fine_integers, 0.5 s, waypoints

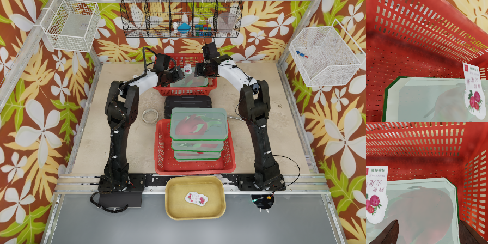R 561 -66 102, 54 25 -81, 8 -97 -25, 67. L 545 75 84, 58 -39 -71, 8 -85 52, 92. Camera -185 27 887, 49 1 -87, 0 -100 -1
56115,-6650,10151,-27607,-96,-8198,6694,54454,7536,8384,25039,3219,7802,9221

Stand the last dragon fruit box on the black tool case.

55736,-3979,15070,-26357,-535,-9266,6688,54328,5202,13473,23930,2492,8608,9160
